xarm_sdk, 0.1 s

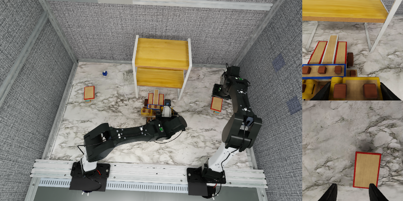R 431 -381 136, 33 -3 -94, -20 -98 -4, 46. L 301 -84 152, 86 -8 -51, -5 -100 7, 63. Camera -91 0 981, 48 0 -88, 4 -100 2
right.set_servo_cartesian([430.6, -381.2, 135.9, -177.5, -19.2, -12.5])
right.set_gripper_position(424)
left.set_servo_cartesian([300.5, -83.8, 152.1, 172.6, -59.0, 3.2])
left.set_gripper_position(580)

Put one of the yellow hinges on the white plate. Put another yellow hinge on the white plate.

right.set_servo_cartesian([438.8, -409.5, 100.8, -179.7, -14.6, -15.3])
right.set_gripper_position(426)
left.set_servo_cartesian([302.6, -70.6, 138.0, 180.5, -59.6, -2.2])
left.set_gripper_position(210)
